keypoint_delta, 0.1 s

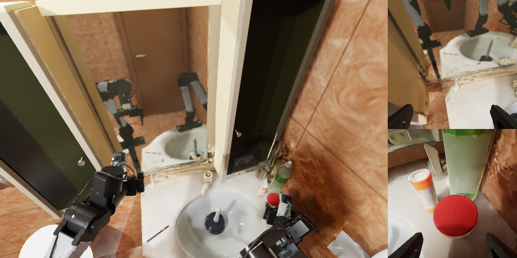R 367 832 322, 16 49 86, 98 2 -20, 75. L -246 578 342, -3 54 84, 100 1 3, 92. Camera 895, -1 71 71, 100 1 0

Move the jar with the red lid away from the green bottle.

R506511525502500503510496497 L500500500500499500500499500
